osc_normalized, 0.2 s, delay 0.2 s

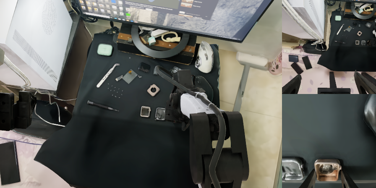R 379 -130 16, 1 0 -100, 0 -100 0, 40. L 277 250 437, 46 1 -89, 4 -100 0, 92. Camera 173 -28 949, 28 4 -96, 13 -99 0

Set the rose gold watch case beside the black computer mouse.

[-0.003, 0.000, -0.001, 0.000, 0.000, 0.000, 0.26, 0.000, 0.000, 0.000, 0.000, 0.000, 0.000, -1.00]
